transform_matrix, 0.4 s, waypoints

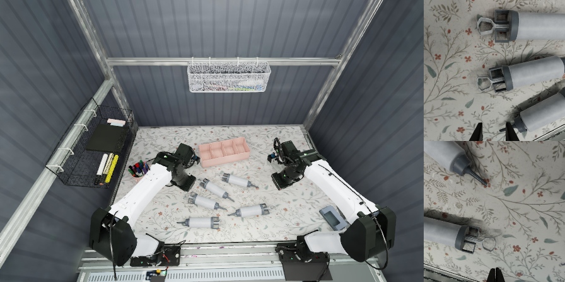R 239 -223 157, 12 9 -99, 37 -93 -4, 2. L 246 177 160, 18 -13 -98, -55 -84 2, 20. Camera -127 74 900, 64 -1 -77, -2 -100 0
right matrix: 0.919 0.374 0.123 0.239 0.364 -0.927 0.094 -0.223 0.149 -0.042 -0.988 0.157; gripper: 0.002
left matrix: 0.818 -0.547 0.175 0.246 -0.531 -0.837 -0.134 0.177 0.220 0.017 -0.975 0.160; gripper: 0.020

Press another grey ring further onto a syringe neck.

right matrix: 0.904 0.394 0.166 0.243 0.388 -0.919 0.071 -0.224 0.180 0.000 -0.984 0.173
left matrix: 0.858 -0.486 0.168 0.246 -0.474 -0.874 -0.108 0.201 0.200 0.013 -0.980 0.174; gripper: 0.021
